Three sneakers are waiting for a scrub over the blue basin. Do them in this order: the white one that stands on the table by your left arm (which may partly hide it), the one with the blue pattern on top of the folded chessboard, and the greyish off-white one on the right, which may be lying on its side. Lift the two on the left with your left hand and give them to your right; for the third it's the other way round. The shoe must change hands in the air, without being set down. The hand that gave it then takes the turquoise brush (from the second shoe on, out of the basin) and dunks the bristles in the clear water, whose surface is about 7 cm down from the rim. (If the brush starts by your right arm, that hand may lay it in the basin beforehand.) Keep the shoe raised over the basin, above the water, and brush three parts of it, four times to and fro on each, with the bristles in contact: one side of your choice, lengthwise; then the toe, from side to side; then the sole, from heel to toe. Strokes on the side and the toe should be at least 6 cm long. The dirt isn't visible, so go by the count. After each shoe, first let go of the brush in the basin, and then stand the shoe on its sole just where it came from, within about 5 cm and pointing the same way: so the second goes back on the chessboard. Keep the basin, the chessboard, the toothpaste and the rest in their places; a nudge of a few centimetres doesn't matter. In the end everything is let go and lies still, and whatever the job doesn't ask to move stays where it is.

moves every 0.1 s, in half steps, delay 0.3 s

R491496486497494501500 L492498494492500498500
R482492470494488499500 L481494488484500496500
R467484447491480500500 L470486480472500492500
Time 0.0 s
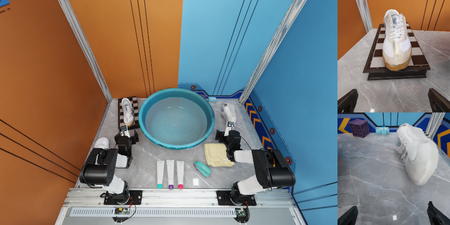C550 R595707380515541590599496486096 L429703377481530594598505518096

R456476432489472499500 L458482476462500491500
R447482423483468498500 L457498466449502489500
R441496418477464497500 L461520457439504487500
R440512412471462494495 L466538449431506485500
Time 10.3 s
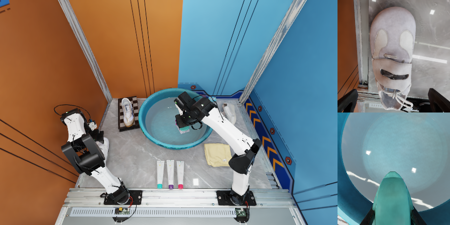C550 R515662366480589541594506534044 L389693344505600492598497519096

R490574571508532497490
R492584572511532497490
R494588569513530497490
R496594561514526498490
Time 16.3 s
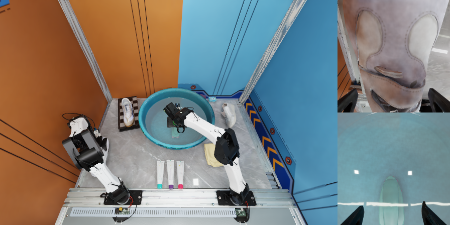C550 R512693385499585553600500501079 L390708338509596475598496521096

L504526497489500499500
L504522497492500498500
L504518497492500498500
L504516497494500499500
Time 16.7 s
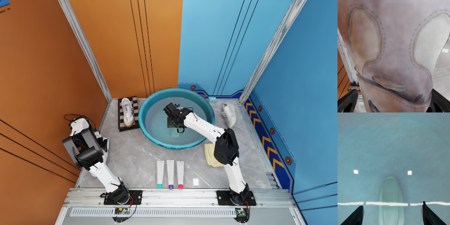C550 R512694385500585553600500501079 L390710338510596473598496521096

L504514497494500499500
L504514497494500499500
L504514497494500499500
L504510497
L503504499
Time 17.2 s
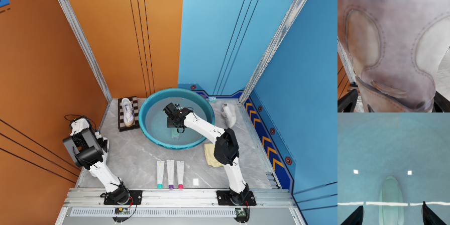C550 R512694385500585553600500501079 L390711338510596472598496522096

L504502500
L504500500
L504500500
L504500500
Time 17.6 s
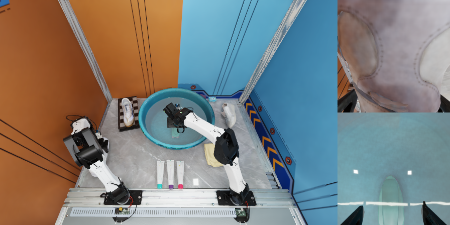C550 R512694385500585552600500501079 L390712337509595471598497522096

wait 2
L503500499499500497460
L503500499499500497460
L503500499499500497460
L503500499499500497460
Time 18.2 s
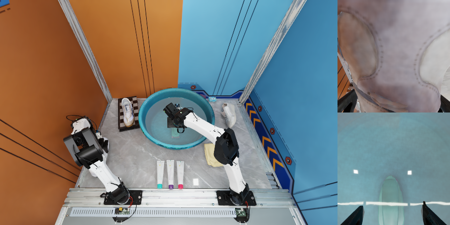C550 R512694385500585552600500501079 L390712337509595470598498521094

L503500499499500497460
hold
hold
hold
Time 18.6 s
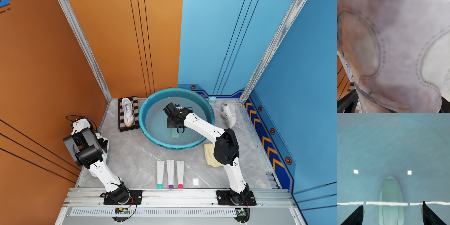C550 R512694385500585552600500501079 L390712337509595470598498521094

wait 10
L503472499511500501490
L503442499521500504490
R499498497 L507414504531500505490
R499496497503500499500 L508388506538498509490
R499494497 L498372508542496515490
R501488494509502500500 L504374513545492514490
R499482488514502498500 L510380523548488511490
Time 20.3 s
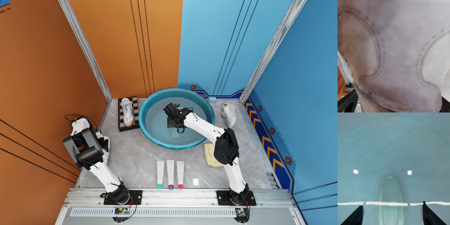C550 R512694385500585552600500501079 L393707338513597479597492522094

R500480487514502498500 L508402524542488510490
R495464484520504501494 L516404531544482507490
R494448486525506504494 L519402537547478504490
R499450488522506505500 L514412534544478507490
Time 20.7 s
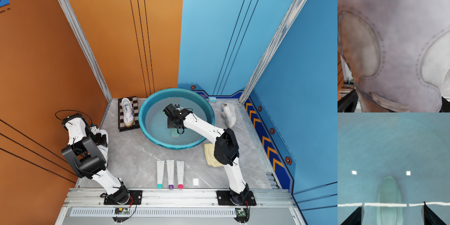C550 R512696383502584554600497501079 L397693340515599496596487524094

R499448488524506506500 L518402539546476506490
R500450487525508504500 L524396544548474502490
R502458488523508503500 L520404544544478502490
R498454486525508504495 L525398547546476502490
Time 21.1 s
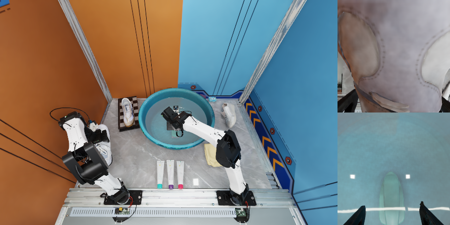C550 R511692381503580560600496500074 L403685343520597511593478530094

R499452484528508503495 L532394548546476499490
R503452486526508502500 L532396546546476499490
R501448485528508503500 L533388549547476497490
R501446485529508504500 L536384548546476494490
